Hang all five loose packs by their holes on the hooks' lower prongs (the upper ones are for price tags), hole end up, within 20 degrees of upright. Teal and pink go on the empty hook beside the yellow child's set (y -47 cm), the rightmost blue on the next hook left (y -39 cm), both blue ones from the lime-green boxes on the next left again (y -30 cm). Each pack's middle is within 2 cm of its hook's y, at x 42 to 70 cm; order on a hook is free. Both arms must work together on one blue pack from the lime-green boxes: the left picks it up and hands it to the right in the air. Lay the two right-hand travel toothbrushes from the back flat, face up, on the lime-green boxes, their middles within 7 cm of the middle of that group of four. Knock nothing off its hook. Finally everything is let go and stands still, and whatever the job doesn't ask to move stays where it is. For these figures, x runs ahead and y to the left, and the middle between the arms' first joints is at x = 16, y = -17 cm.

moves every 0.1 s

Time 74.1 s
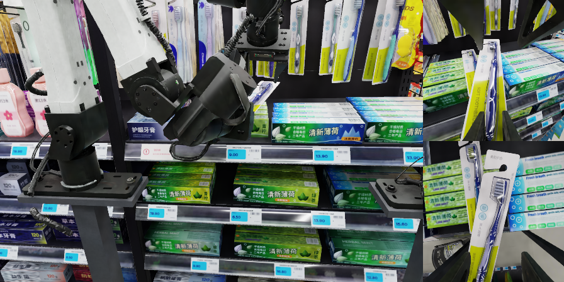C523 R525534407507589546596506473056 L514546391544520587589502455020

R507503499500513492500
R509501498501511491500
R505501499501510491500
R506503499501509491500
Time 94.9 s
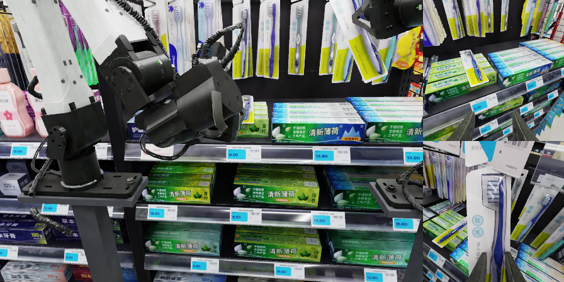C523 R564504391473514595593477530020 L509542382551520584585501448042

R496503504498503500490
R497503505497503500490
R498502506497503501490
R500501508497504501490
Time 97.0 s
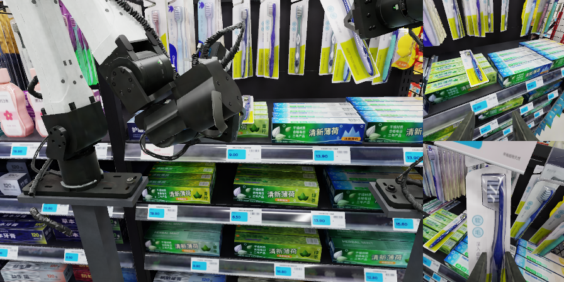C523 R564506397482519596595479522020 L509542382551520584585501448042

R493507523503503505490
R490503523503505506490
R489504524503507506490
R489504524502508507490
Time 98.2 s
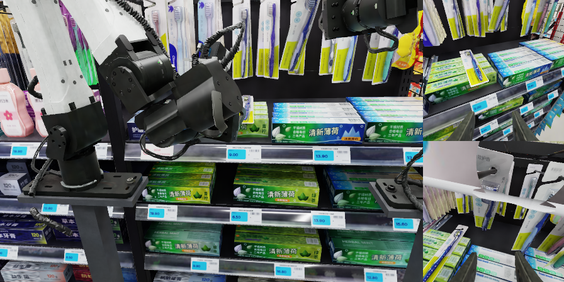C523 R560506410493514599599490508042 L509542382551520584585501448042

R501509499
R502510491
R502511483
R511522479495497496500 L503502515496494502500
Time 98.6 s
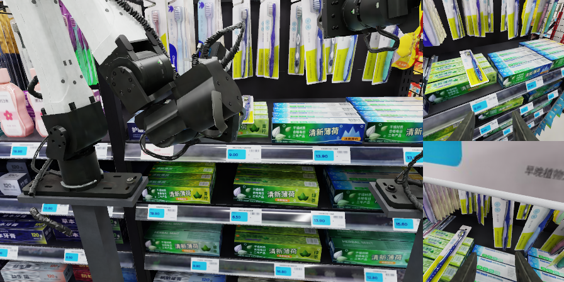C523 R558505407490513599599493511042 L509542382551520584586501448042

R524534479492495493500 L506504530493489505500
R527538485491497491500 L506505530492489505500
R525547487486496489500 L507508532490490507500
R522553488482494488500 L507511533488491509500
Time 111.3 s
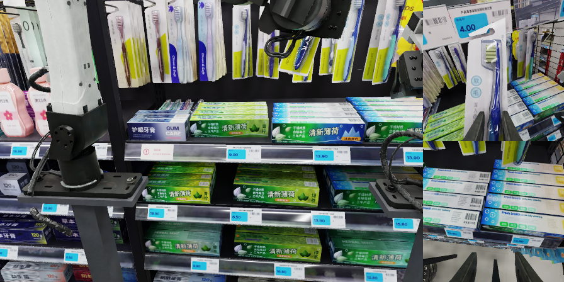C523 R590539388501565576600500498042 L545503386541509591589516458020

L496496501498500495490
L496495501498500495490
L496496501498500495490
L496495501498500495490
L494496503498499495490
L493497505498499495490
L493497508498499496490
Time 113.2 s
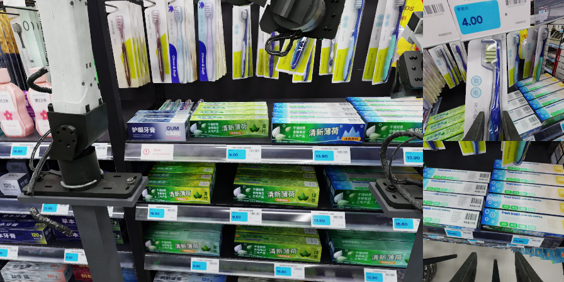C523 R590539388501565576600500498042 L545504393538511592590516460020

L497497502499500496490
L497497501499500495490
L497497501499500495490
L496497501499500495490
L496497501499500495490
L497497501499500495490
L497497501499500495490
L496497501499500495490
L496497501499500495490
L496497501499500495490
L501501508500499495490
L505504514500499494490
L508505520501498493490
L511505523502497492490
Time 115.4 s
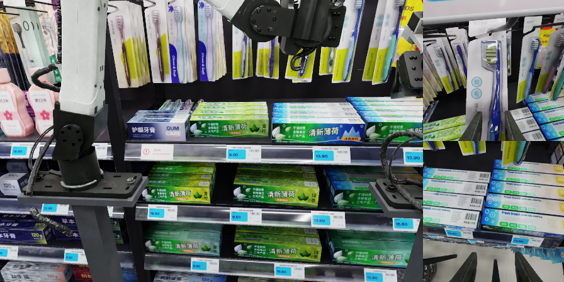C523 R590539388501565576600500498042 L550508409529505596595509470033

L504498499500501496516
L504498500500500496500
L504498500500500496500
L504498500500501497500
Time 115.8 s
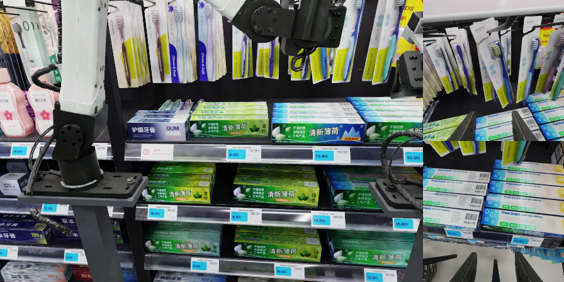C523 R590539388501565576600500498042 L550508409529505596595509470041

L501499492500501496500
L498500484500501496500
L487509490498500495492
L475518499496499495492
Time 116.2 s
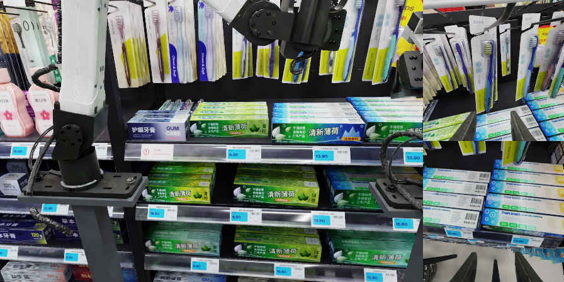C523 R590539388501565576600500498042 L549511407530506595595510470036

L466523508494499493491
L471510508494499491495
L471508512493500490500
L470511514491500491500
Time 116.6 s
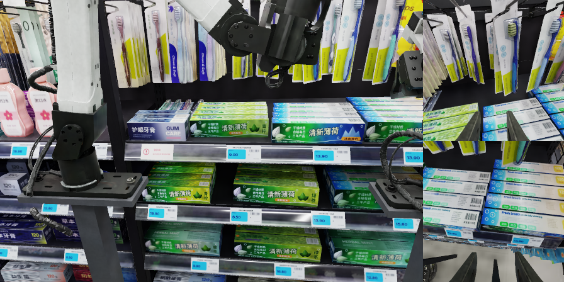C523 R590539388501565576600500498042 L540517410528509595596505471029

L465520516490501493500
L473516512491501494500
L474517512490502494500
L473517513489502494500
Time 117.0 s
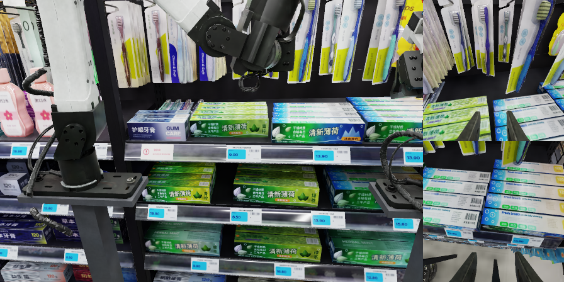C523 R590539388501565576600500498042 L531523416528516595596500472029

L465520517488501495500
L473515512490501495500
L474516511489501495500
L473518511487501495500
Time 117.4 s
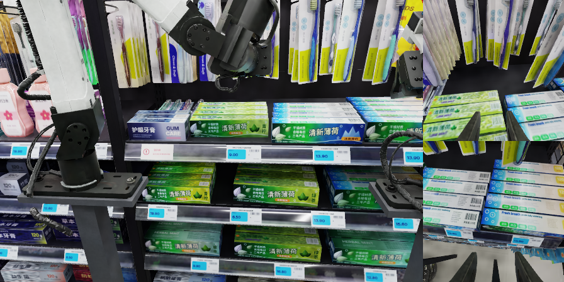C523 R590539388501565576600500498042 L521528422527525593596495473029

L465521515485500495500
L472516510488500495500
L473518508487500495500
L472521508486500495500
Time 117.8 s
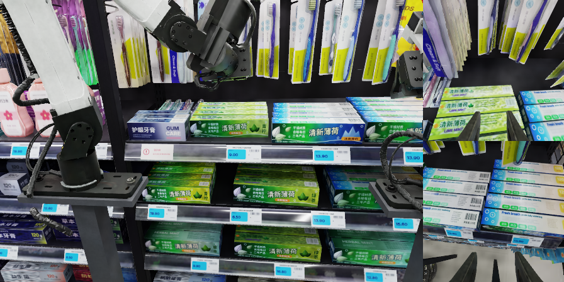C523 R590539388501565576600500498042 L512532427526535590597489477029

L464523512484499495500
L472518507487499495500
L474518505487500495500
L473520505486499495500
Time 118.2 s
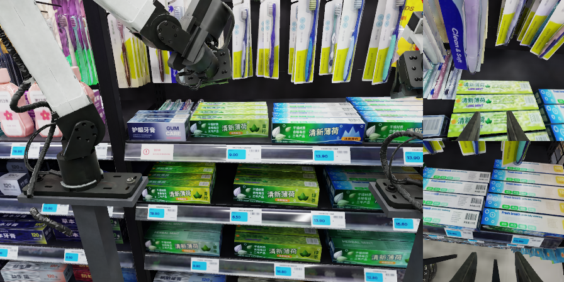C523 R590539388501565576600500498042 L501537432523545586597483482029

L464522509484497494500
L474517504487498495500
L476518502486499494500
L474520503484499494500
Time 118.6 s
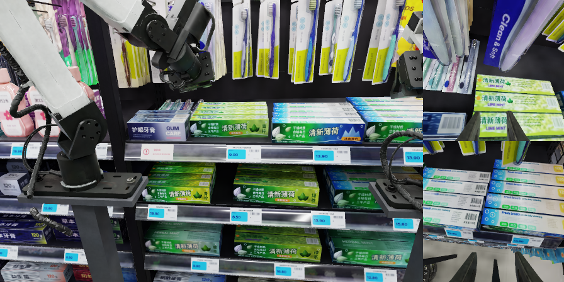C523 R590539388501565576600500498042 L491542436520556581597479490029

L465522507482497494500
L477517501487499495500
L483517499486502496500
L485516501486504496500
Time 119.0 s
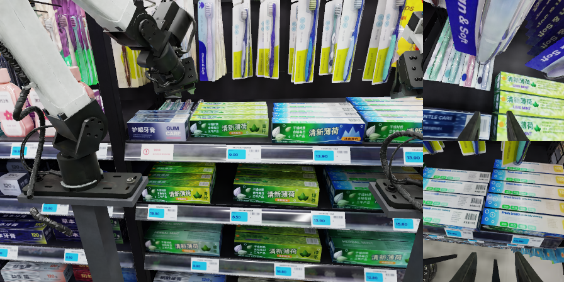C523 R590539388501565576600500498042 L481548440518566573597474499029

L481516504486503497500
L486513505488504498500
L498506503492506498500
L502502506494508499500
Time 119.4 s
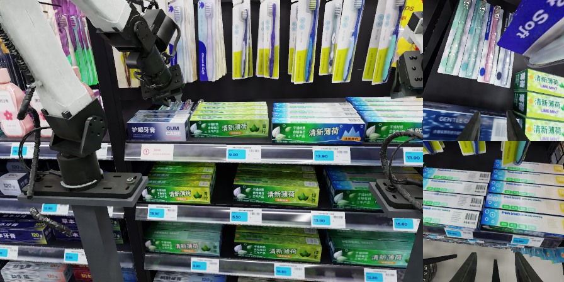C523 R590539388501565576600500498042 L473554441518575564596474504029

L503501507495508500500
L502501508495508501500
L502501507495508501500
L502500507496508500500
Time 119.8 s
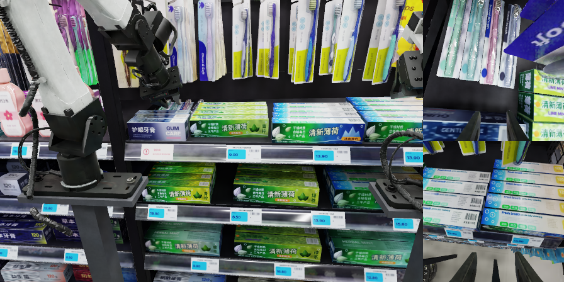C523 R590539388501565576600500498042 L472556443519579558597476501029

L502501507496507500500
L502501506496507500500
L503500505497507500500
L504497504498505500500
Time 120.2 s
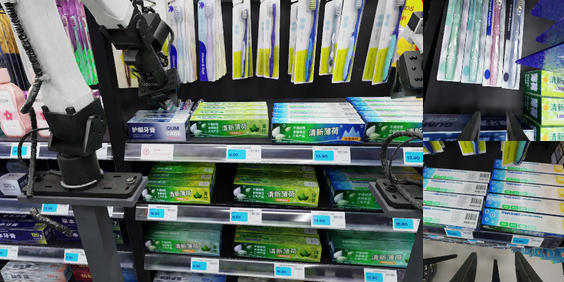C523 R590539388501565576600500498042 L471557444521582554597477498029

L505496503499504499500
L505495503500503499500
L505495503
L504495503
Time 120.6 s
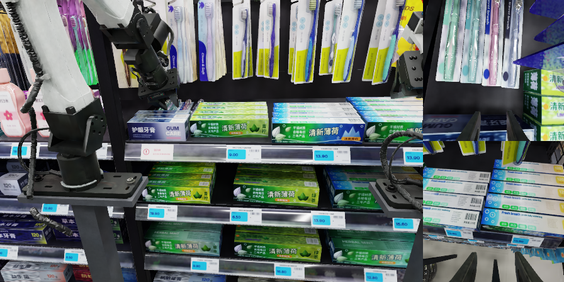C523 R590539388501565576600500498042 L471557444521582552597477496029

L504495503
L504495503
L505495503
L504495503
L504496503
L504496503
L503497502
L503496502
L503496502
L503497502
L503497502
L503496503
L503496503
L503496503
L503497502
L504500506500501500500
L504504510499501500500
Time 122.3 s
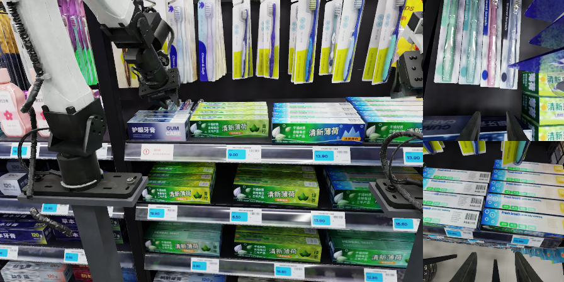C523 R590539388501565576600500498042 L472557445522583552597477496029

L504507513498501501500
L504507514498501501500
L504505515499501501500
L505505515499500501500
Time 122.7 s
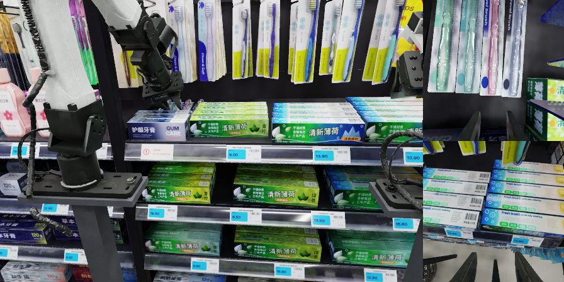C523 R590539388501565576600500498042 L472561448520585548598479496029

L504503511
L503503511500500500500
L502503510500500500500
L503503511
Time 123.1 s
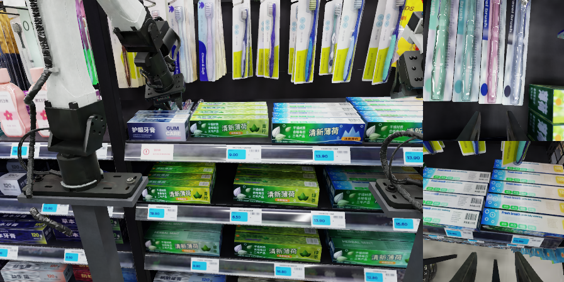C523 R590539388501565576600500498042 L473563451519586547598480497029

L503503511
L504503510
L504503511
L505503511
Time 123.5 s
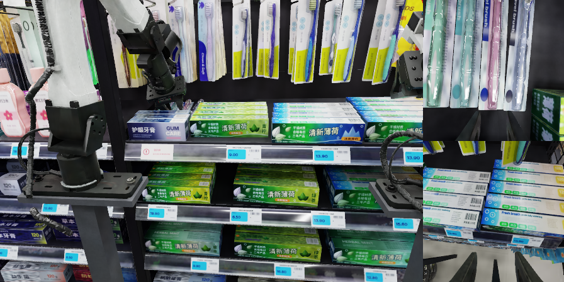C523 R590539388501565576600500498042 L473565452519587545598480497029

L504501510
L503500508
L503498507
L503498506
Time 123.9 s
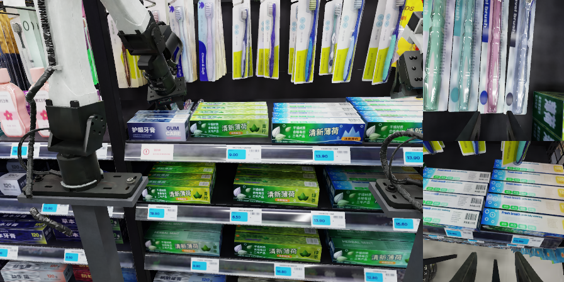C523 R590539388501565576600500498042 L473565453519587545598480497029

L503498506
L503498507
L503498507
L503498507
L503498507
L503498507
L503498506
L502498505
L502498503
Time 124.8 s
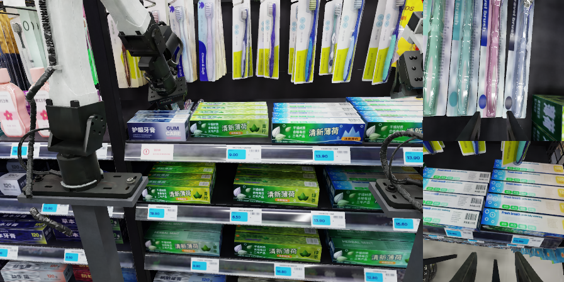C523 R590539388501565576600500498042 L474565454519586547598480497029

L501498502
L501497502
L501498501
L501497501
L501498501
L501498501
L501498501
L501498501
L501498501
L501498501
L501498501
hold
L501501500
L501503500
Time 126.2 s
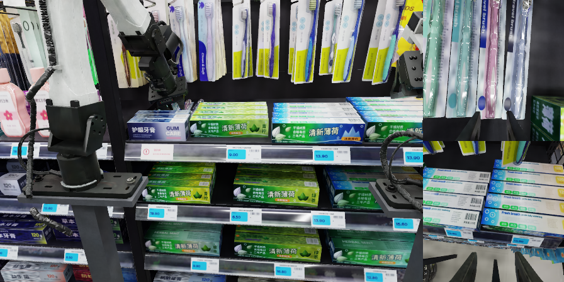C523 R590539388501565576600500498042 L474565454520586547598479497029

L501505500
L500508499
L500510497
L500512496
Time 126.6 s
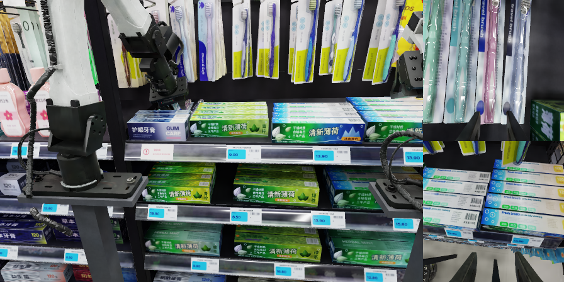C523 R590539388501565576600500498042 L474565456520585549598479496029

L499510495
L499510494
L498509492497500502500
L498509492497500502500
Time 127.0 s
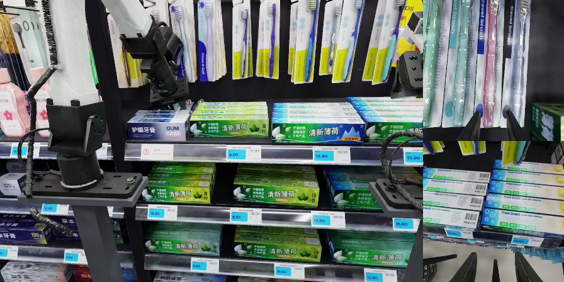C523 R590539388501565576600500498042 L475566456521585549598479496029

L498509492497500502500
L498509492497500502500
L498509492497500502500
L498509492497500501500
L498508492497500501500
L498507493
L498507493
L498506493
L498506493
L498506493
L498506493
L498506493
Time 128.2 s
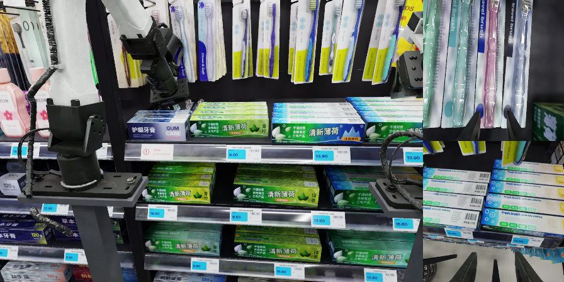C523 R590539388501565576600500498042 L475567456520585549598479496029

L498506493
L498505494
L499504495
L500503497
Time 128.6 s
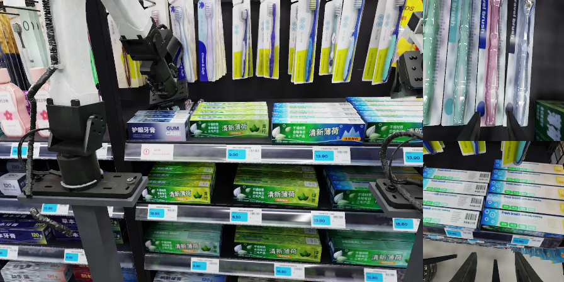C523 R590539388501565576600500498042 L474567455520585548598479496029

L500502497
L500502497
L499502497
L499502497
L500502497
L500502497
L500502497
L499502497
L499502497
L499503497
L500504497
L500504497499500501495
L500504497499500501495
L499504497499500501490
L498504498499500501490
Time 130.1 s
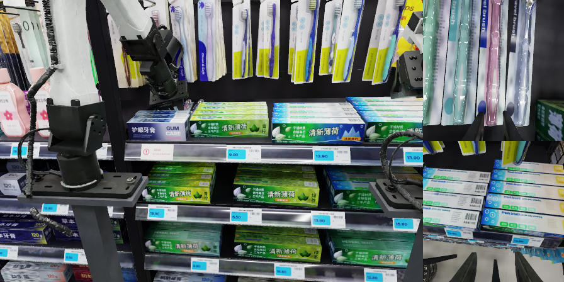C523 R590539388501565576600500498042 L474568455520586548598479496019

L498504498499500501490
L499503499499500501491
L500503498499500501495
L499503498499500501495
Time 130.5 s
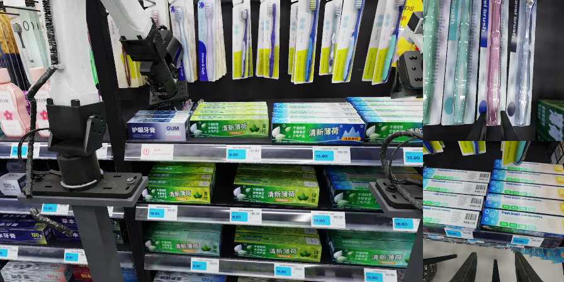C523 R590539388501565576600500498042 L474568455520586548598479496016

L499503499499500501495
L499503499499500501505
L499503498
L499503498
L499503499
L499503499
L499503498
L499492500503500500500
L498480501506500499500
L498469497508500499500
L497459495509500499500
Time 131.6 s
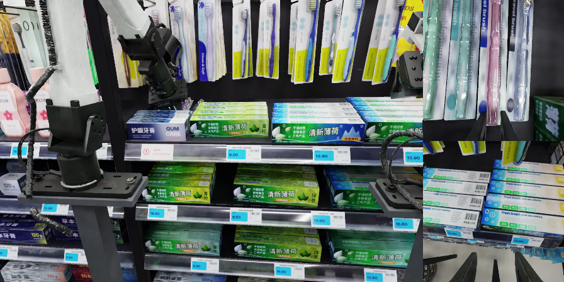C523 R590539388501565576600500498042 L474565454521584550598479496016

L496451482506500499500
L492451469501500500500
L491466455497500502500
L492481448496501502500
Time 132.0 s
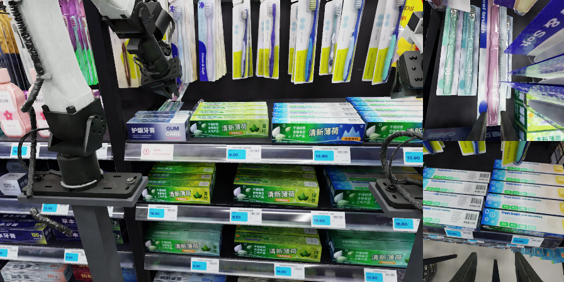C523 R590539388501565576600500498042 L473551447523581554597477493016

L493493451495501503500
L502496456496500502500
L513494460498499502500
L514496467498498501500
